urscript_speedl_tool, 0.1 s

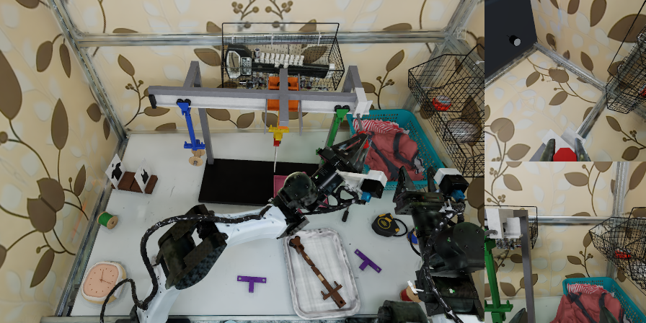R 373 514 375, 6 -18 98, 100 0 -6, 54. L 258 471 430, 69 -51 52, 62 78 -5, 14. Camera 881, -2 78 62, 100 2 0

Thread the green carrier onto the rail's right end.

speedl(in_tool([0.000, 0.000, 0.000, 0.00, 0.00, 0.00]), a=5) # right
rq_move(107) # right
speedl(in_tool([-0.011, 0.004, 0.008, 0.00, 0.00, 0.00]), a=5) # left
rq_move(255) # left
